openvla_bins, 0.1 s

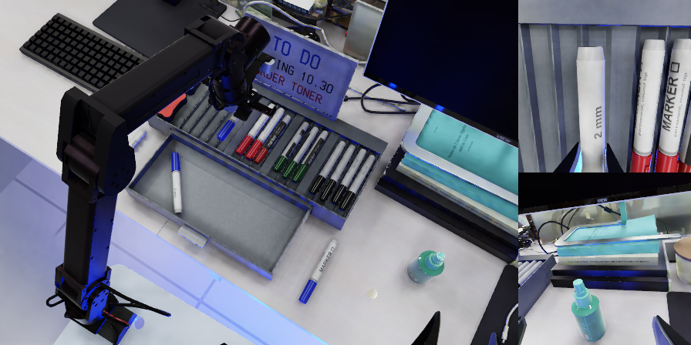R 305 234 667, 30 -82 48, 94 35 2, 88. L -44 -122 908, 7 30 95, 87 46 -21, 15. Camera 867, 0 -43 -90

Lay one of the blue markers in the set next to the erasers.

128 128 128 128 128 128 255 128 129 130 128 129 128 0
